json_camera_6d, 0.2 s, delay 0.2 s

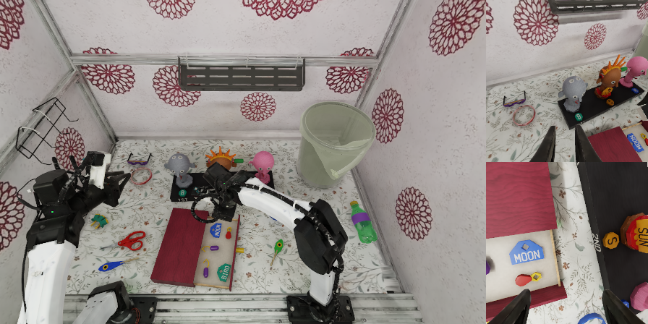R -68 154 863, -22 38 90, 23 -88 42, 71. L -351 41 718, 36 -45 82, 92 30 -25, 18. Camera 887, 1 -64 -77
{"right": {"position": [-0.068, 0.154, 0.863], "rotation": [-0.949, -0.299, -0.101, 0.231, -0.876, 0.423], "gripper": 0.071}, "left": {"position": [-0.351, 0.041, 0.718], "rotation": [0.132, -0.844, -0.521, 0.922, 0.297, -0.247], "gripper": 0.018}}

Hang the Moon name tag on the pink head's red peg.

{"right": {"position": [-0.079, 0.204, 0.866], "rotation": [-0.990, -0.133, 0.048, 0.135, -0.793, 0.594], "gripper": 0.070}, "left": {"position": [-0.351, 0.041, 0.718], "rotation": [0.132, -0.844, -0.520, 0.922, 0.297, -0.247], "gripper": 0.018}}
